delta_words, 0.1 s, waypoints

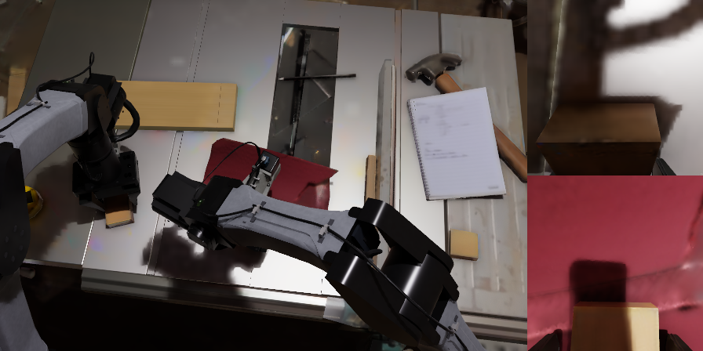R -15 827 291, 25 87 43, 87 -1 -49, 69. L -251 835 315, 5 97 -23, 98 0 22, 53. Camera 849, 0 92 40, 100 0 0

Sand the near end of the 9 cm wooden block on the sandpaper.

R right 1 down 1 near 2 tipnear 1 tipright 1 close 9 L left 1 up 1 away 1 tipaway 0 close 8
